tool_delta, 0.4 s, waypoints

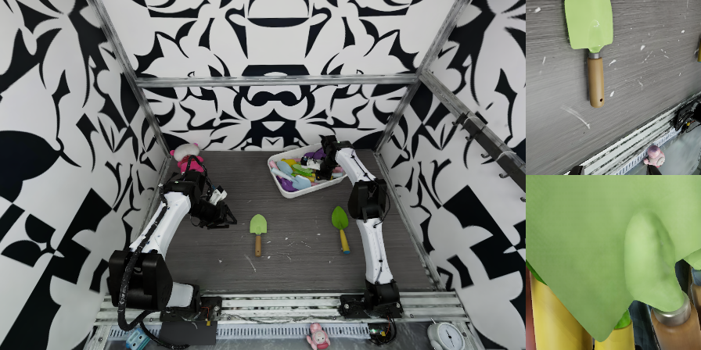R 269 844 666, -14 97 19, 35 -13 93, 21. L -117 712 354, 63 77 0, 77 -63 1, 38. Camera 884, 0 78 63, 100 0 0

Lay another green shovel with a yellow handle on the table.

R505504466495505482479 L500500500500500500499
